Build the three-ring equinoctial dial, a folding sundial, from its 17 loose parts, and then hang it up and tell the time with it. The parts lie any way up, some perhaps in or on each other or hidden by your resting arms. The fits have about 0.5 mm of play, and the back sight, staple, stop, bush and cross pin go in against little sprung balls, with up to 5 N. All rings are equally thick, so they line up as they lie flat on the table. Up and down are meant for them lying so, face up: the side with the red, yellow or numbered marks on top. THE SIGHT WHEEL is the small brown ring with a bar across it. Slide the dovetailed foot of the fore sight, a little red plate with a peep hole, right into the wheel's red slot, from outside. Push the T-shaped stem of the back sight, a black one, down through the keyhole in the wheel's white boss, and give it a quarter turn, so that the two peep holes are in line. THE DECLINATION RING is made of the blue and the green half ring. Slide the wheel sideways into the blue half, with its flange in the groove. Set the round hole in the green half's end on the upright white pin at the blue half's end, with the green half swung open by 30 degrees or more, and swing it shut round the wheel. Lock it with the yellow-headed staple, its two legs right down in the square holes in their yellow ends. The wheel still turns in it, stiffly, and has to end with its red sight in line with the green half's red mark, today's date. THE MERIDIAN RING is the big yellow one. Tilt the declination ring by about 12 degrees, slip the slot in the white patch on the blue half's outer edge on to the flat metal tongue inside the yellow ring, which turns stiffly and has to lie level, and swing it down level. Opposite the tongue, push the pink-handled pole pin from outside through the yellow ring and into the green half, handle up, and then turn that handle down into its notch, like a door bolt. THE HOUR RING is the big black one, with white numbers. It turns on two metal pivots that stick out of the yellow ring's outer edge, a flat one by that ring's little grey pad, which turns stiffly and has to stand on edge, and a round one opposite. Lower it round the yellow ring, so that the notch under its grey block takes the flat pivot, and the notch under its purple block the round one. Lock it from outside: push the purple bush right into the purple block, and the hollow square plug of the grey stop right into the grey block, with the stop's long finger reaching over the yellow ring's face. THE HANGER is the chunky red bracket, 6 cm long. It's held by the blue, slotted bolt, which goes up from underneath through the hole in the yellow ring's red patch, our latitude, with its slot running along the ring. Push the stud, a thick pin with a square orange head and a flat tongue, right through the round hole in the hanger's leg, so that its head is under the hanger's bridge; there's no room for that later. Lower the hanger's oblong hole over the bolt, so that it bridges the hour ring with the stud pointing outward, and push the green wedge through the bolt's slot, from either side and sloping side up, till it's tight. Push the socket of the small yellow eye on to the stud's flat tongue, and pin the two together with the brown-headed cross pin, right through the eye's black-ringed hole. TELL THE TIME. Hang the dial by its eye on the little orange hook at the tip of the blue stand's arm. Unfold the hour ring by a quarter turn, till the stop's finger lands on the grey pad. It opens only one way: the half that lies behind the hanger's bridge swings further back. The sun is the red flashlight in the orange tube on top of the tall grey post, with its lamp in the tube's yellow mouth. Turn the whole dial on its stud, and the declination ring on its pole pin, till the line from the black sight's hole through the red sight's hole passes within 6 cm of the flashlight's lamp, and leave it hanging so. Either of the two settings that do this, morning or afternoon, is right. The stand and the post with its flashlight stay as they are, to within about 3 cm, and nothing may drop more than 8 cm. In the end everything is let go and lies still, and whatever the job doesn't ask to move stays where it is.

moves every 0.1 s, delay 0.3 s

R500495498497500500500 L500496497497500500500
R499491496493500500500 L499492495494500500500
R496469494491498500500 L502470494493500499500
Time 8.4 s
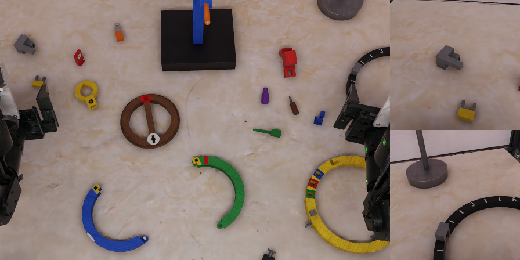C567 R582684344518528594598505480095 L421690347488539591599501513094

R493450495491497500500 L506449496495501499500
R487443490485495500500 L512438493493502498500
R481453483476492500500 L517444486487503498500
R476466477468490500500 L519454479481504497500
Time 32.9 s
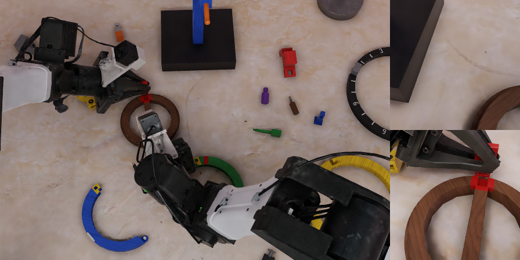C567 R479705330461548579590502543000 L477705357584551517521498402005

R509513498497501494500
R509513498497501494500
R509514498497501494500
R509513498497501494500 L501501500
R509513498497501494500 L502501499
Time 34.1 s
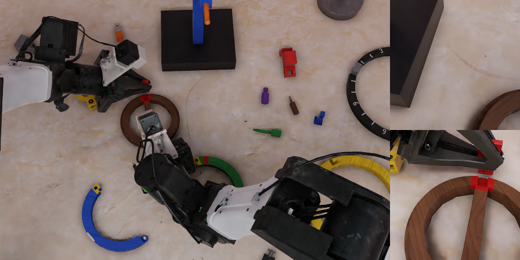C567 R479705330461548579590502543000 L478704357585550517520500402005

R509513498497501494500 L499503498
R509513498497501494500 L500503498
R509513498497501494500 L500502499
R509513498497501494500
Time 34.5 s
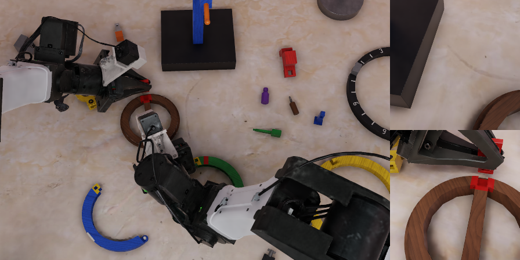C567 R479705330461548579590502543000 L478704357585550517520500402005

R509514498497501494500
R509513498497501494500
R509513498497501494500 L501501499
R509513498497501494500 L501501497
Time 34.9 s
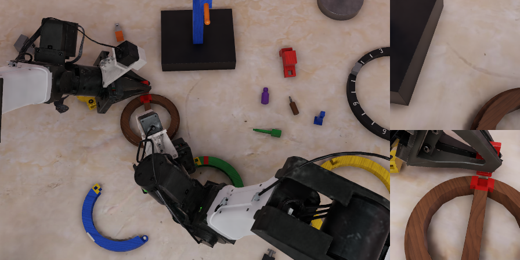C567 R479705330461548579590502543000 L478705357584551517521499402005

R509513498497501494500 L501501497
R509514498497501494500 L501501497
R509513498497501494500 L501500498
R509513498497501494500 L501500497499499500496
R509513498497501494500 L501500497
R509513498497501494500 L501500497
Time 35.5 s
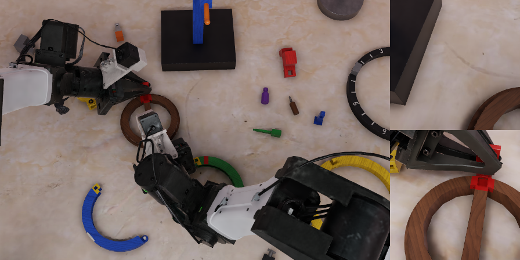C567 R479705330461548579590502543000 L478705356584551518521499402005

R509513498497501494500 L501501496
R509513498497501494500 L501501495
R509514498497501494500 L500501496
R509513498497501494500 L501501497
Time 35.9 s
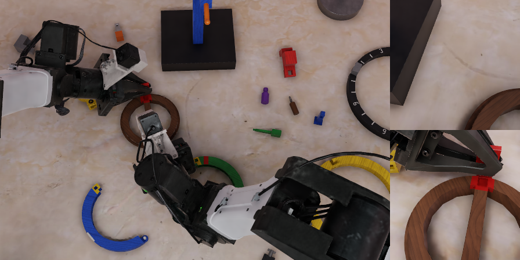C567 R479705330461548579590502543000 L478705355584551518522499402005

R509514498497501494500 L500501498
R509513498497501494500 L500502498
R509513498497501494500 L500501499
R509513498497501494500 L501501499
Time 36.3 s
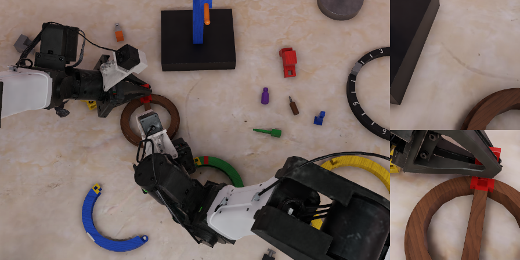C567 R479705330461548579590502543000 L478705355584551518522499402005

R509513498497501494500 L501501499
R509513498497501494500 L500501499
R509514498497501494500
R509513498497501494500 L500501499
R509513498497501494500 L500501499
R509514498497501494500 L500501499
R509514498497501494500
R510516497496501493500 L501502497
R512518497496501492500 L501502494498500501496
R512519497496501492500 L501503492497499501496
R513519497496501492500 L502503491496499501496
R512519497496501492500 L502503491495500501496
R512519497496501492500 L502504492495500501496
R510517496496501493500 L502504491495500500496
R508516495497500493500 L502505490494501500496
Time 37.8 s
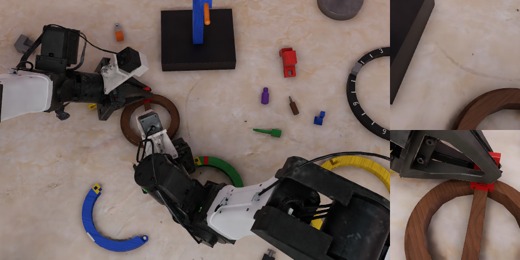C567 R479705330461548579590502543000 L478705353584551518522498402005

R508516495497500493500 L503506489494501499496
R509516495497500493500 L503506488493501499496
R509516495496500493500 L503506488493501499496
R509516495496500493500 L503506488493501499496
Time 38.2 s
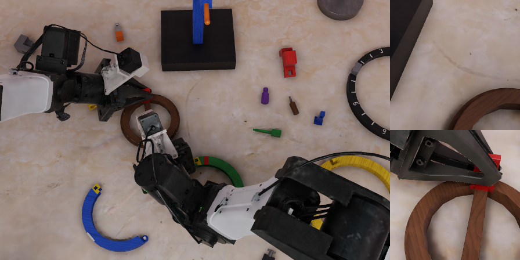C567 R479705330461548579590502543000 L479705352584552517522497403005

R509516495497500493500 L502506491494501499496
R509516495497500493500 L500505494496500500496
R508516495496500493500 L499504496497500500496
R509516495496500494500 L499505496497500500496
R509516495496500494500 L498504499498499500496
R509516495496500494500 L497503502499499501496
R509516495496500494500 L497503502
R508516495496500494500 L497503501
R509516495496500494500 L497503501
R509516495496500494500 L497503502
R509516495496500493500 L498503501
R509516495496500494500 L497503501
R509516495496500494500 L497502501
R509516495496500493500 L498502501
R509516495496500493500 L498503501
R509516495496500494500 L499502501
R509516495496500493500 L499502501
R509516495496500494500 L499502500
R509516495496500493500 L499502501
R509516495496500493500 L500502501
R508516495496500494500 L500502500
R509516495496500494500 L500502500
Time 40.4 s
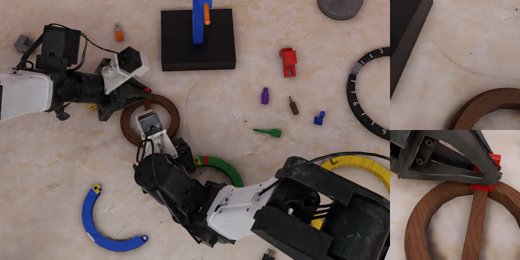C567 R479705330461548579590502544000 L479705352583552517522496403005

R509516495496500493500 L499502500
R509516495496500494500 L499502500
R508513497497501494500 L500502500500500500516
R507510499498501495500 L500502500500500500516
R506508499499501496500 L500501500500500500512
R505505500499502497500
R505505500499502497500 L502499499
R505505500499502497500 L502499499
R505505500499502497500 L498496497
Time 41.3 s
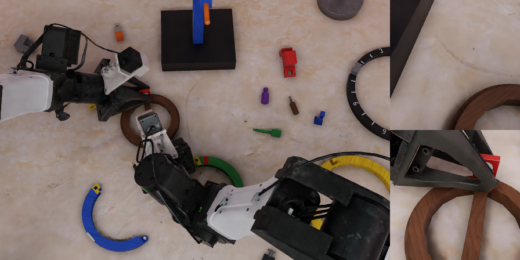C567 R479705330461548579590502544000 L478705353582554518524496403020

R505506500499502497500 L493494494499502498500
R505505500499502497500 L487489492499502498500
R505505500499501497500 L480484491
R508503496499502497500 L477478493501501498500
R511501491499502497500 L478472495503501498500
R514497484498502497500 L486473497505502497500
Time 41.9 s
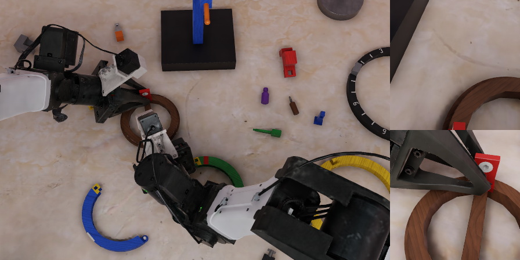C567 R479705330461548579590502544000 L476706351582555516523494403020

R516494477497502496500 L494477497504502497500
R519491471494502497534 L500482498504503497500
R514480469494503503534 L501482499504502497500
R512471469490503508522 L501482500504502497500
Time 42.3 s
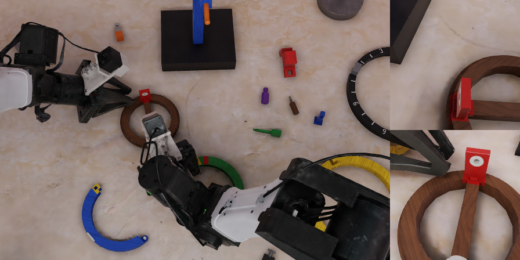C567 R482706328463551578590499543000 L469704351582555517525493403020

R510470469486504511500 L501482500504502497500
R512468473483507513500 L500484500504501498500
R512467474482509514500 L500489501503501498500
R510464475483511515500 L499495501
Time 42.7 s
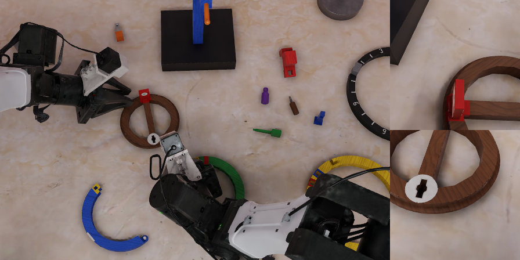C567 R493709317472563572591495540034 L469703350582555516523493403020

R507463476483512516500
R506463477484514516500 L499502500
R506464477484515516500 L500502500
R505465477484516515500 L500502500
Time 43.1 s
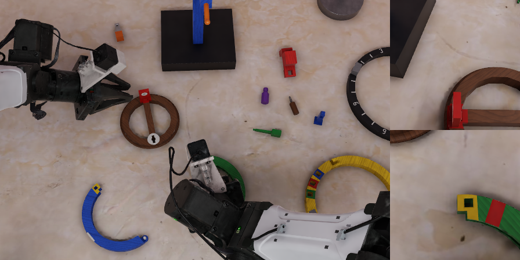C567 R504708308479577560594500533034 L469699350584552517522496403020

R504465479485517515500 L500502500
R503465480486518514500 L500502500
R501465482487518514500 L500502500
R498464484488519514500 L500502500
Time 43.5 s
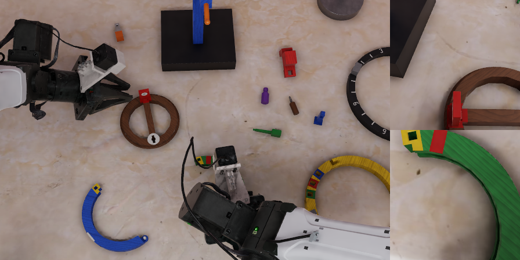C567 R515705297487589543598506517034 L469699350584552517522496403020

R498464485489519513500 L500502500
R497465485489520512500 L500502500
R498467485490520511500
R497469486491519510500
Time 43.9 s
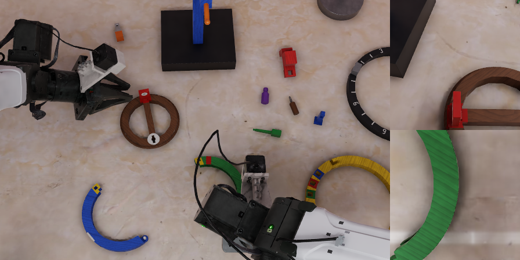C567 R523703289495596529600505501034 L469699350584552517522496403020

R495471489494517510500
R490472493496515511500
R487474497499513512500
R483475501501511512500
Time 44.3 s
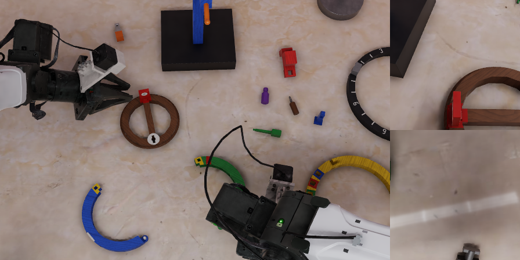C567 R532700281505599511598497479034 L469699350584552517522496403020

R481476504502510513500
R479477505503508513500
R479478507504507513500
R478478507505507513500
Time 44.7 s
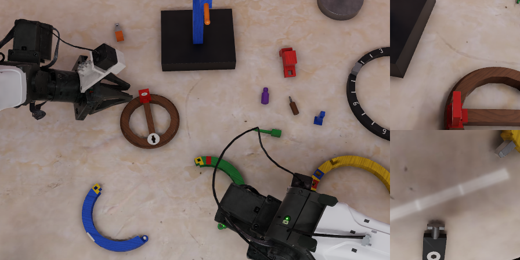C567 R537698276510600500594491468034 L469699350584552517522496403020

R478478508505507514500
R477479509506506514500
R475480511507504515500
R474481512508503515500
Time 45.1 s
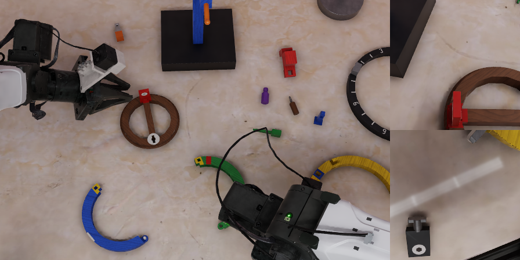C567 R539697273512599495592487462034 L469699350584552517522496403020

R473482514509502515500
R473482514509502515500
R473483514509501514500
R473483514509501514500
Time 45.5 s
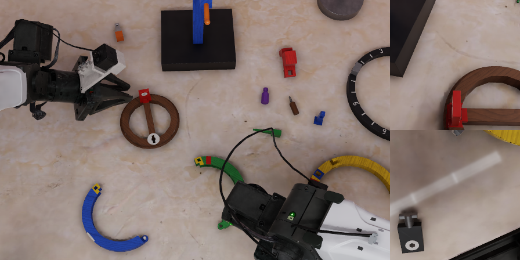C567 R540697272512599493590486460034 L469699350584552517522496403020

R475485513508501513500
R481491510506501510500
R489496506504500505500
R494499503502499502500
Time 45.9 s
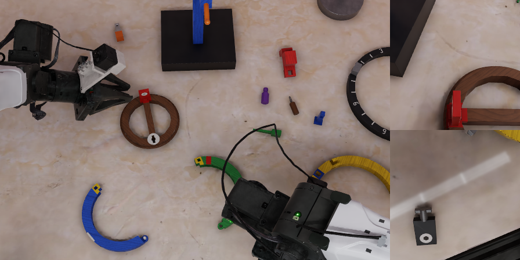C567 R538694273508600495590491458034 L469699350584552517522496403020

R497500502
R498500501
hold
hold
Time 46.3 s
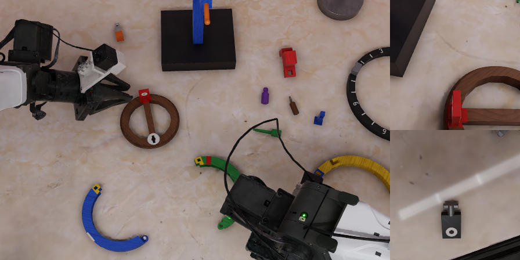C567 R533692276500600500590500457034 L469699350584552517522496403020

hold
R502501501
hold
hold
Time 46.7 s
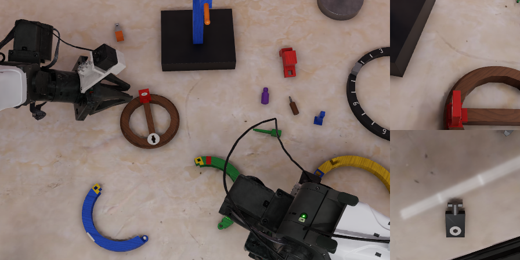C567 R533692276499600501590501457034 L469699350584552517522496403020

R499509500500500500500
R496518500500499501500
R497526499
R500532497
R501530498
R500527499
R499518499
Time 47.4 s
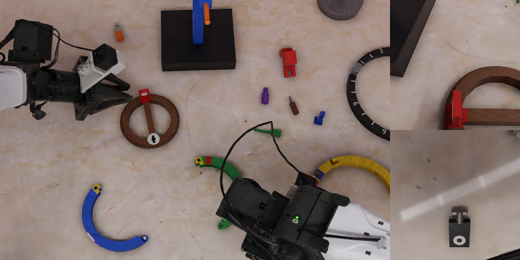C567 R532696276499600501591501458034 L469699350584552517522496403020

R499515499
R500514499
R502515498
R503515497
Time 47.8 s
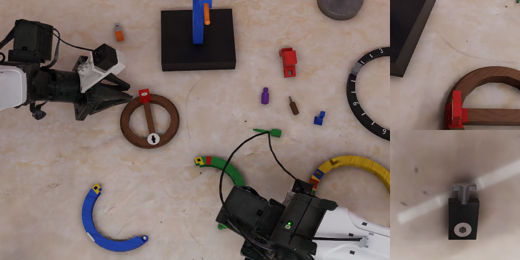C567 R532703276499600501591501458034 L469699350584552517522496403020

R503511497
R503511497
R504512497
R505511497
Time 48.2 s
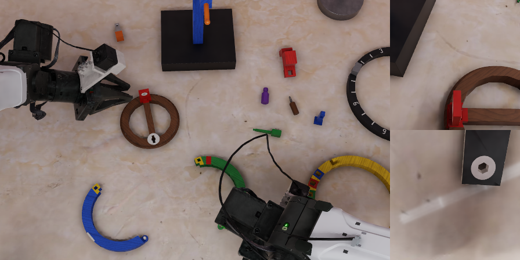C567 R531706276498600502591502458034 L469699350584552517522496403020

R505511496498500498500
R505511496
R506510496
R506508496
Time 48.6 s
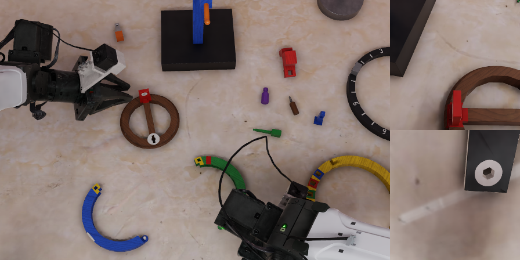C567 R531708277498600502591503458034 L469699350584552517522496403020

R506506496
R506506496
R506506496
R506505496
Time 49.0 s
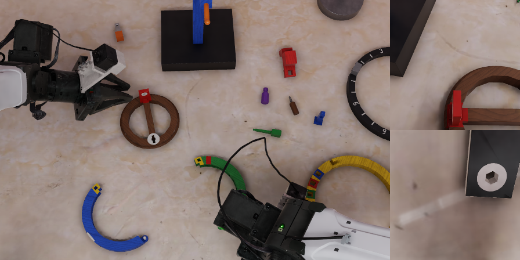C567 R531710277498600502591502458034 L469699350584552517522496403020

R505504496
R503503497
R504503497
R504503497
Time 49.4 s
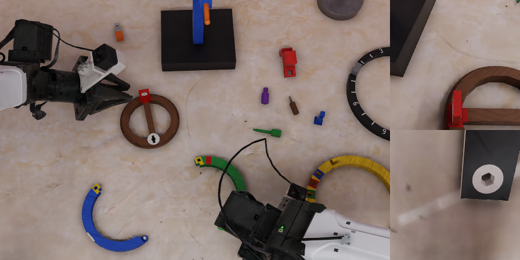C567 R532710276499600502591502458034 L469699350584552517522496403020

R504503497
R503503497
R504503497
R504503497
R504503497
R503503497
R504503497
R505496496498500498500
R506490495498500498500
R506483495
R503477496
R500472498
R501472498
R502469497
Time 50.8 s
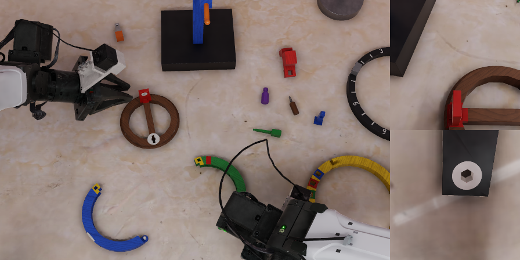C567 R533710275501600500591499458034 L469699350584552517522496403020

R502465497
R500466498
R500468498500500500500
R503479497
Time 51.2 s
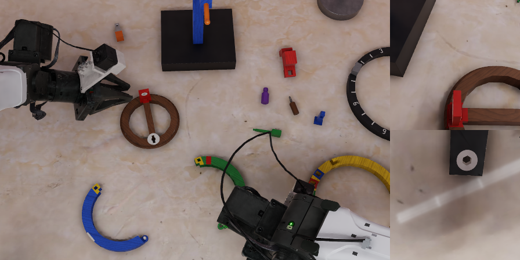C567 R533701276500600501591500458034 L469699350584552517522496403020

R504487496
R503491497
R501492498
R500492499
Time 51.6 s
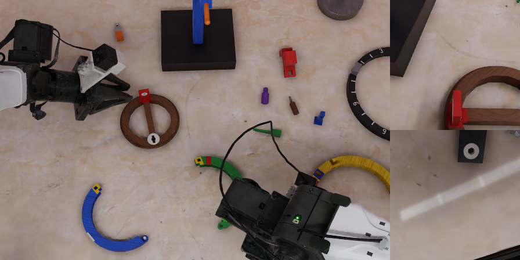C567 R532694276500600501591501458034 L469699350584552517522496403020

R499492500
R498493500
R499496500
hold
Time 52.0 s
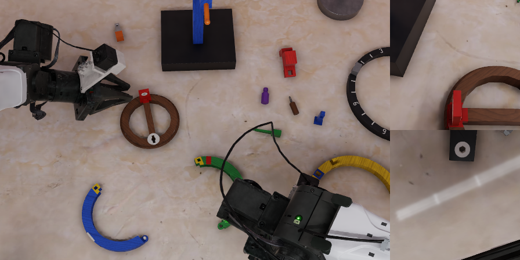C567 R533693275501600500591499459034 L469699350584552517522496403020

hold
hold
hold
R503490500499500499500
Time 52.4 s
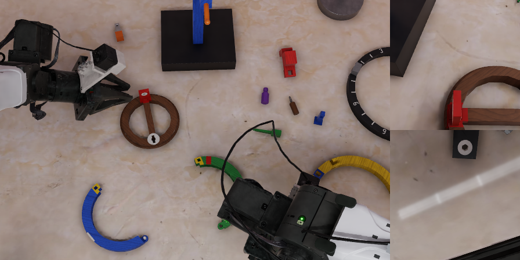C567 R533692275500600501591500459034 L469699350584552517522496403020

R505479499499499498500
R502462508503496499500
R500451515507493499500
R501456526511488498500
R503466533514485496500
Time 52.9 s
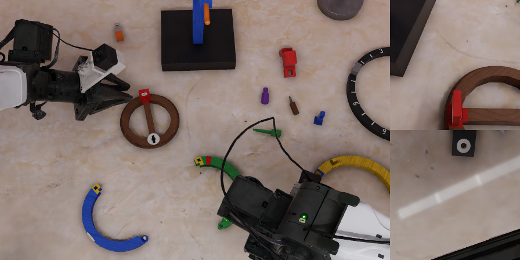C567 R532688275500600501591501459034 L469699350584552517522496403020

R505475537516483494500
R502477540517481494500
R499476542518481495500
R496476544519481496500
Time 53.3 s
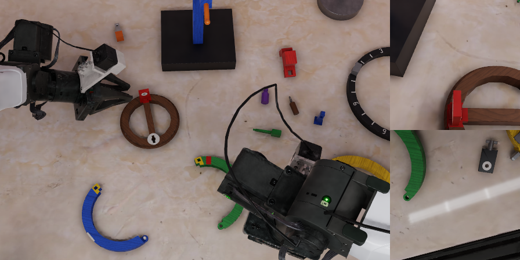C567 R530673283496599513594508468034 L469699350584552517522496403020

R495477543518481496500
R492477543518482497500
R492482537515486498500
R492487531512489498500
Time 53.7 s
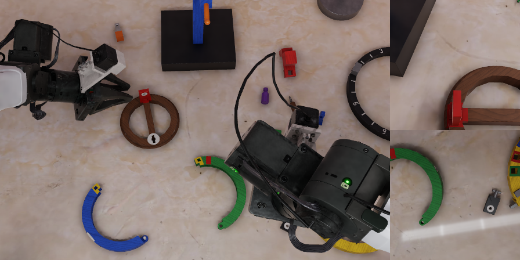C567 R530665294496596528598509485034 L469699350584552517522496403020

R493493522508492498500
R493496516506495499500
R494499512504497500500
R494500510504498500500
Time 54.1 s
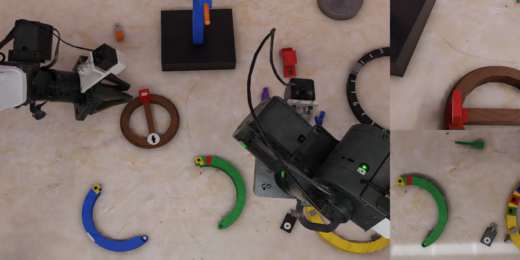C567 R531660302494592538600508497034 L469699350584552517522496403020

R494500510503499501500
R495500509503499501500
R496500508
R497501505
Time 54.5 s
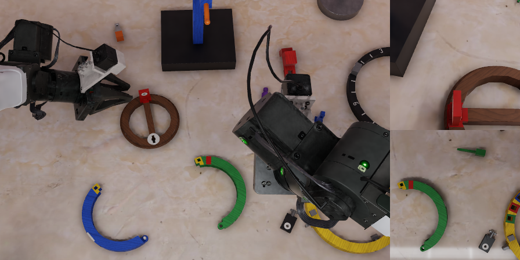C567 R530659303494591540600507501034 L469699350584552517522496403020

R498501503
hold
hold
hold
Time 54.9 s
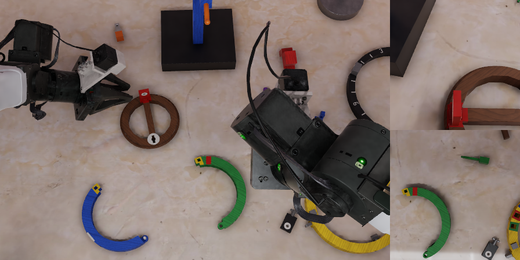C567 R529658305492590543600508502034 L469699350584552517522496403020

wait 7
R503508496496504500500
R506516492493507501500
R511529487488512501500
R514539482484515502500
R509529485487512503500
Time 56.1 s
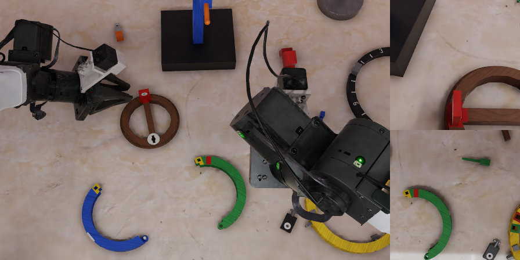C567 R529659306493590543600508501034 L469699350584552517522496403020

R508529485487513504500
R507530484486515505500
R507527486488512504500
R507529484487513504500
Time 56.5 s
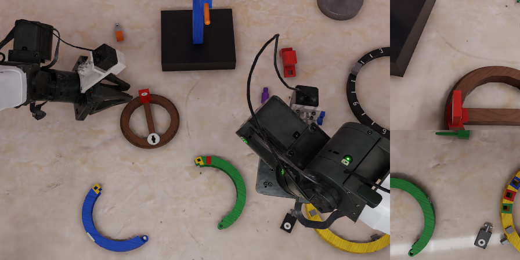C567 R534668303499594533599505489034 L469699350584552517522496403020

R506529485487513504500
R506527486487512504500
R506525487488511503500
R503520488490510504500
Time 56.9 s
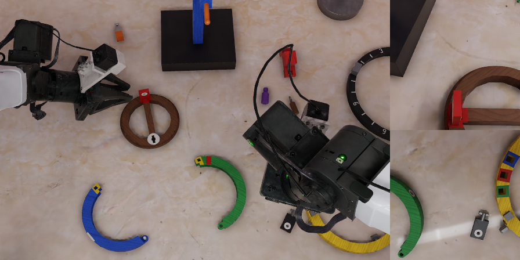C567 R537676300500597524597506476034 L469699350584552517522496403020

R503519488491509503500
R503517489492508503500
R502514491493507502500
R500510492494505502500
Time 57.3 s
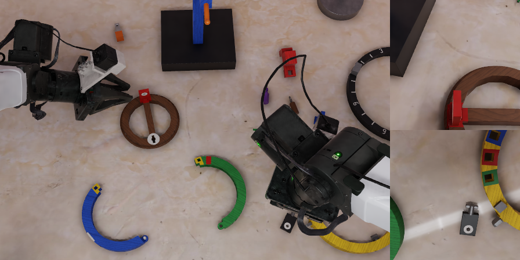C567 R541685296501599512593503463034 L469699350584552517522496403020

R500508492494504502500
R501508492494504502500
R503510491494504501500
R503510491494504501500
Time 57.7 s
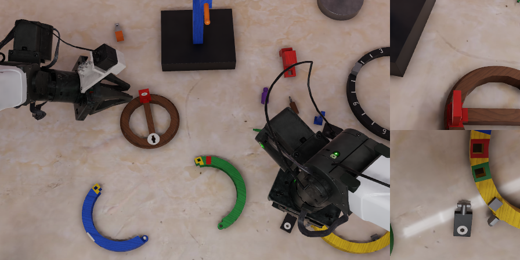C567 R542689295501600507591502458034 L469699350584552517522496403020

R502509491494504501500
R500506493495503502500
R499504493496502501500
R499503493497501501500
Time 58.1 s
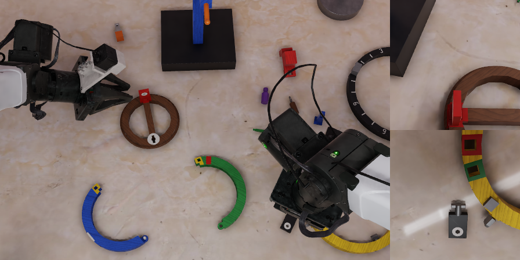C567 R543691294501600504589501455034 L469699350584552517522496403020

R499503493497501501500
R499502493497501501500
R499502493497501501500
R499501494
R500501496
